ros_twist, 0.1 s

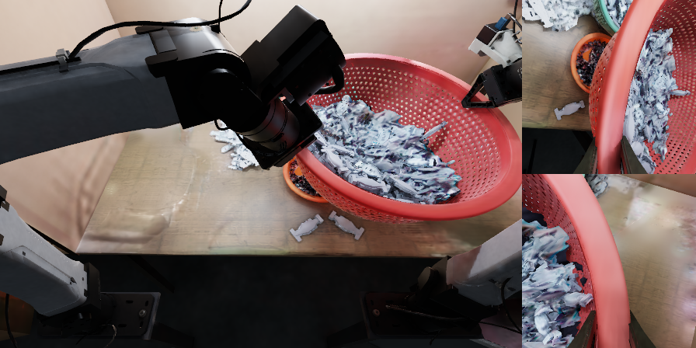R 354 -443 251, 47 10 -87, 28 -96 4, 26. L 219 -65 264, 48 -41 -78, 30 -76 58, 19. Camera -80 -4 568, 61 0 -79, 0 -100 0

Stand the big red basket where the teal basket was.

right_twist: {linear: {x: 0.024, y: 0.217, z: -0.020}, angular: {x: -0.01, y: 0.03, z: 0.24}}
right_gripper: {position: 0.000}
left_twist: {linear: {x: -0.065, y: 0.178, z: -0.036}, angular: {x: 0.04, y: 0.00, z: 0.24}}
left_gripper: {position: 0.000}
